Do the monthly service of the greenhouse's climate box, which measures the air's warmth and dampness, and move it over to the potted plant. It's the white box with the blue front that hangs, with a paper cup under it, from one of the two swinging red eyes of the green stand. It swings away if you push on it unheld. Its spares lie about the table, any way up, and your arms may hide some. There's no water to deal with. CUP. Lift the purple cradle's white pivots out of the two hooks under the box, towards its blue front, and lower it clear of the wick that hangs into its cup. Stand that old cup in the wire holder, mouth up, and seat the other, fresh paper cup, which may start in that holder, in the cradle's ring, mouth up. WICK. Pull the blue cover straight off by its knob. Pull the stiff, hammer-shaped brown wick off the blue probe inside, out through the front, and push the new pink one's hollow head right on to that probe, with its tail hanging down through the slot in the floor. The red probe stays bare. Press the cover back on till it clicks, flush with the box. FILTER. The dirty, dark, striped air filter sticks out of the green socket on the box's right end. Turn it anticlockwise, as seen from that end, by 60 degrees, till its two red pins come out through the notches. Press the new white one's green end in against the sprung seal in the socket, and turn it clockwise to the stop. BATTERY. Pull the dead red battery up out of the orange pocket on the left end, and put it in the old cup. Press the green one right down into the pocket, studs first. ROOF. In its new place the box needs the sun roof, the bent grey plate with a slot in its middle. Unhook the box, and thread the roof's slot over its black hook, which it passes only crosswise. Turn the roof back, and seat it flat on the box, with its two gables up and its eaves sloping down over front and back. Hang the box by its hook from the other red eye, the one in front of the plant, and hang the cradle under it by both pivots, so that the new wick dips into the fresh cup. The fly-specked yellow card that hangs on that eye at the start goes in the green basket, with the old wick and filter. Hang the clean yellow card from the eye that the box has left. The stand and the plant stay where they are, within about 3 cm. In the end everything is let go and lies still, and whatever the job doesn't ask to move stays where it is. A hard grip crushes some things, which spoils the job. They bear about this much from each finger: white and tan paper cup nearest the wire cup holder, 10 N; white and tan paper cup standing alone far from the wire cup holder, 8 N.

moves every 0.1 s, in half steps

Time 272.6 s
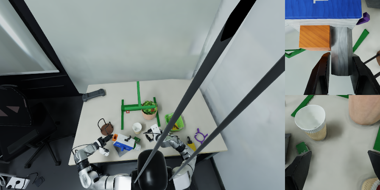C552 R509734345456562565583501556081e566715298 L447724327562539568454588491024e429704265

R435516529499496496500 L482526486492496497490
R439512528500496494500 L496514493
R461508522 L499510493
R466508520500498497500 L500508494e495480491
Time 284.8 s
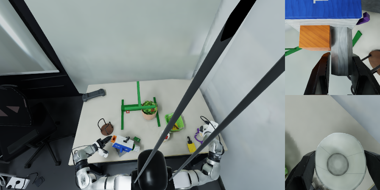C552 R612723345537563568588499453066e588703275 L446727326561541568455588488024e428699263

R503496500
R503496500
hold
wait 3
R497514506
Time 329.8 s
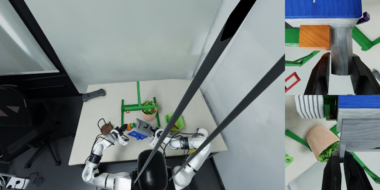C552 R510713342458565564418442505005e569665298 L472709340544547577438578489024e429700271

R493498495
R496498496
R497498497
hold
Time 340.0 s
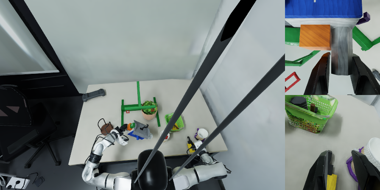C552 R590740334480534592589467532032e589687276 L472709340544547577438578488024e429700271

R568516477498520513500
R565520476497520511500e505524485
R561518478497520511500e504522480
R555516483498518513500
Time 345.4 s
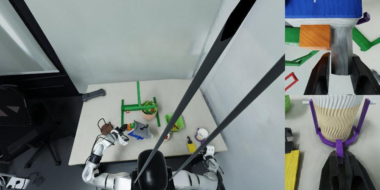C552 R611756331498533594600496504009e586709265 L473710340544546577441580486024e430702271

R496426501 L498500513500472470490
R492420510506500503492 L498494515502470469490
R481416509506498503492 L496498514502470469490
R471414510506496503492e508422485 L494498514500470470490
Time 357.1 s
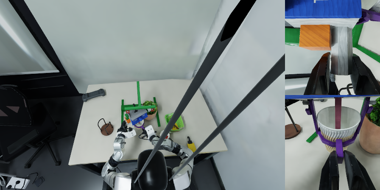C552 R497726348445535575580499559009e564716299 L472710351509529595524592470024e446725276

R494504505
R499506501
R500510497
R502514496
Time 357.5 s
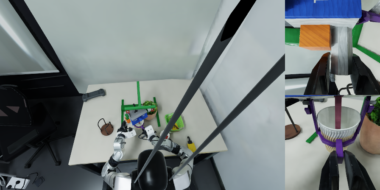C552 R497727348445535576581499559009e564716299 L472710351509529595524592470024e446725276

R503516494
R503514494
R502510496
R500508497
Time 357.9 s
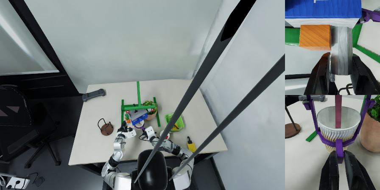C552 R497728347445534576581499559009e564717297 L472710351509529595524592469024e446725276

R500506500
R500506500
R499506499
R500506497
R501506499
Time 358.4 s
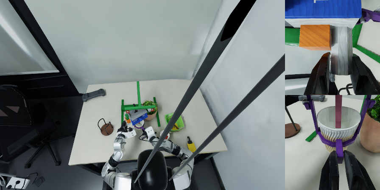C552 R497728347445534576581499559009e564717297 L472710351509529595524592469024e446725276

R500504500
R500504500
R501504499
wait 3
R499498501500502500492
R498492504
R497492503
R497492503
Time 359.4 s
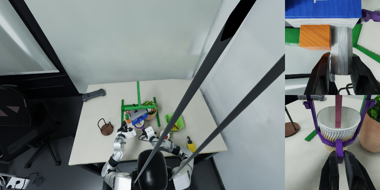C552 R497728347445534576581497559009e564717298 L472710351509529595524592469024e446725276

R499494501500500506514
R499494501501500504514
R499492501501502504511
R498488504
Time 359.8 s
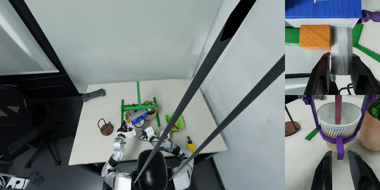C552 R497729347445535576581498559021e564717298 L471709351509528596524592471024e446725276

R497490503
R497490503
R497492503
R499496501
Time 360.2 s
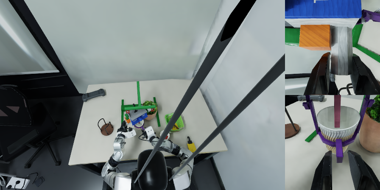C552 R497728348445534577581499558021e564717298 L471710351509529595524592470024e446725276

hold
hold
hold
R511492482
R521484467
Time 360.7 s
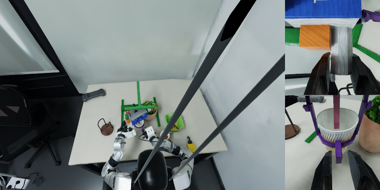C552 R498727347446533577582499558021e565717297 L472710351509529595524592470024e446725276

R532478455
R535478455500496500500
R540476467503494503500
R544472477504492504500
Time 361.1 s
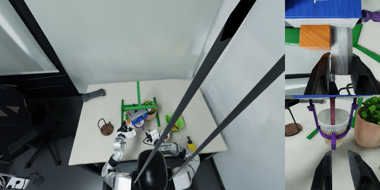C552 R505723341445532577581498559021e573714293 L472710351509529595524592470024e446725276

R548470484504490504500
R547468487506490503500
R547468490507490505500
R546466491505490506500
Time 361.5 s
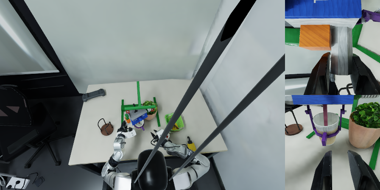C552 R514718339440529575578498563021e582707285 L472710351509529595524592470024e446725276

R547462498508494506500
R545460502510498505500
R544460506511500506500
R541462509511502506500
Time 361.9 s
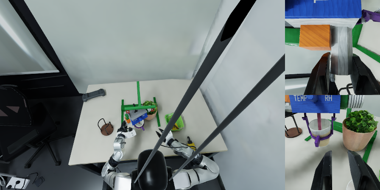C552 R522712339438524575577497564021e588699278 L472710351509529595524592470024e446725276

R538464512511506506500
R536466516510508505500
R533470513508508506500
R530470513508508506500
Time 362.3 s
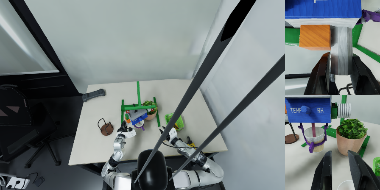C552 R527707340440518578579497561021e589695273 L472710351509529595524592470024e446725276

R522466510510506505500
R518462508511504506500
R510464505510502505500 L521494481508510506490
R503464503510502505500 L542490462518520511490
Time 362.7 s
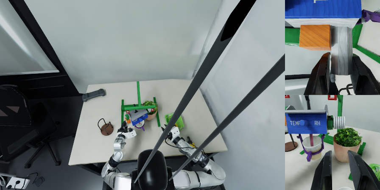C552 R529700341441510580580496560021e590693271 L473710349511527596522593471024e446726275

R493466501511500503500 L557492465525528513490
R486468496511500503500 L559492482528530513490
R482474498513500502500 L554496500525530510490
R480482499510502502500 L551504505519530509490
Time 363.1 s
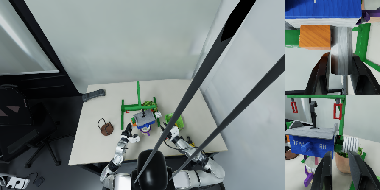C552 R526692340439500580579493561021e589694274 L483708345527513595511598484024e445727270

R478488506510506502500 L540510512515528505490
R478494509508510500500 L540512515515528505490
R480502513507512499500 L537512520514526504490
R484508515506514497500 L534510523511524503490
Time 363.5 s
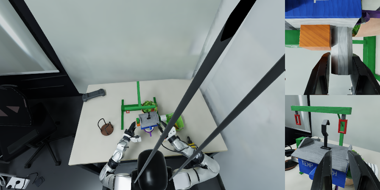C552 R521687341443491581582490557021e587698281 L490709347542504591505600493024e444725272

R488512514503512497500 L526510520507518502490
R494514511503510497500 L518510516503514500490
R495512510502508496500 L512508516503512500490
R497508508503508497500 L509506516501510499490
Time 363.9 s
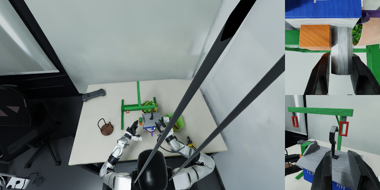C552 R519687343446488583584489553021e584701285 L493711350550502587503600496024e444724276

R497506508503508497500 L508504515501508499490
R497506508503506497500 L506504513501508499490
R495504507503506497500 L508502515503508497490
R498506507500506497500 L505502512500506497490
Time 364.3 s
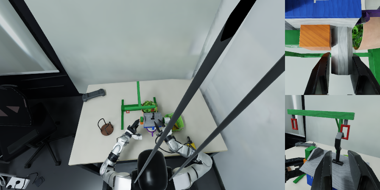C552 R517686343448485584586488550021e583703288 L495711352554501584501600498024e444723278

R501510507 L500502508
R503510506
R504510504 L497498503
R504508504 L496496501
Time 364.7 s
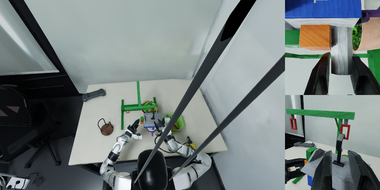C552 R517686343449485585586488549021e582703288 L495712352555502583501600497024e444723279

R504508504 L496496501
R504508504 L496496501
R504506504 L496498501
R503504503 L497498503
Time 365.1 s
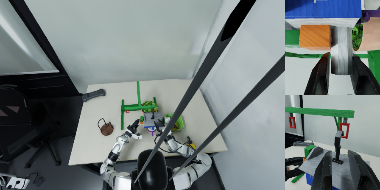C552 R517687344450486585586487549021e582703288 L495711352555501583503600497024e444723279

hold
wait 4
L500500506
L499498514
L499500517
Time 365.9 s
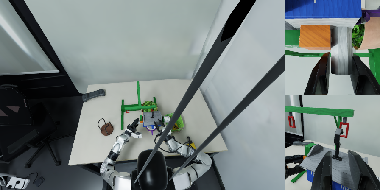C552 R518687344450486585586487549021e582703288 L494711354554501584503600498024e445722280

L500502518
L502504517
L503504519
L502504517
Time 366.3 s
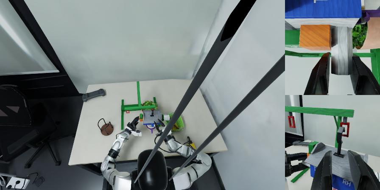C552 R518687344450486585586487549021e582703288 L494711357555500584503600498024e445721282

L500504518
L499510511
L501514504
L504516499
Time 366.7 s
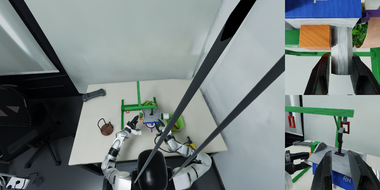C552 R518687344450486585586487549021e582703288 L494712359554500584503600497024e446721284

L504518496
L503522497
L503522497
L503516497
